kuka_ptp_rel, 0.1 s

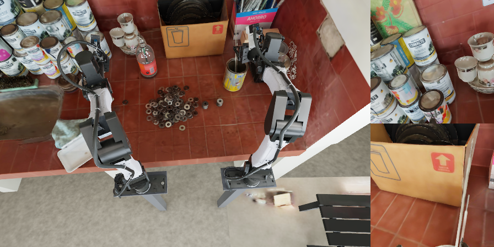R joints -9 99 75 0 -30 -7, 519 -227 252, 87 37 -33, 36 -93 -9, 43. L joints 20 89 64 18 8 22, 481 385 305, 97 22 -11, 17 -92 -36, 2. Camera -198 44 902, 47 -1 -88, -5 -100 -2

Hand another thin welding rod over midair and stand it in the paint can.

R: PTP_REL {A1 1.05, A2 -0.84, A3 0.00, A4 -0.44, A5 -0.54, A6 0.09}
R: GRIP(43.9)
L: PTP_REL {A1 -0.79, A2 -0.25, A3 2.45, A4 -3.02, A5 -0.70, A6 0.00}
L: GRIP(0.0)
